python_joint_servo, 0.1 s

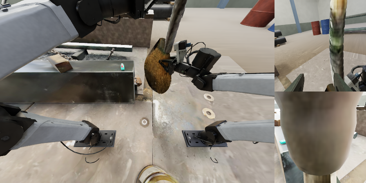R joints 22 79 38 38 -29 -1, 356 -71 356, 63 78 -3, 78 -63 -1, 26. L joints -28 80 88 -2 30 5, 340 27 592, 53 -84 8, -83 -54 -13, 49. Camera -47 69 602, 60 0 -80, 0 -100 0
right.servo_j([0.379, 1.378, 0.670, 0.669, -0.508, -0.013])
right.gripper.move(0.026)
left.servo_j([-0.484, 1.398, 1.532, -0.041, 0.519, 0.087])
left.gripper.move(0.049)

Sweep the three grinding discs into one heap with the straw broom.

right.servo_j([0.410, 1.347, 0.682, 0.620, -0.432, -0.027])
right.gripper.move(0.000)
left.servo_j([-0.416, 1.379, 1.531, -0.118, 0.579, 0.158])
left.gripper.move(0.048)
